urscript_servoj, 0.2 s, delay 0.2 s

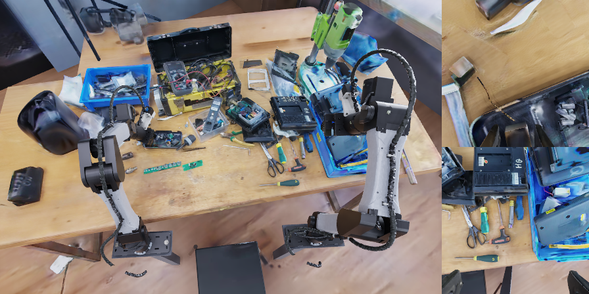R joints -14 77 97 -84 -7 -12, 274 -358 311, 47 1 -88, -1 -100 -1, 93. L joints 7 115 73 -23 17 29, 452 314 30, 42 -25 -87, -44 -90 4, 32. Camera -146 19 989, 48 -1 -88, -5 -100 -1
servoj([-0.2400, 1.3428, 1.6998, -1.4574, -0.1140, -0.2011]) # right
rq_move(0) # right
servoj([0.1184, 2.0106, 1.2671, -0.4097, 0.3025, 0.4986]) # left
rq_move(166) # left

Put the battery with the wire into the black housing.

servoj([0.1231, 1.9692, 1.3373, -0.5262, 0.3047, 0.4988]) # left
rq_move(168) # left
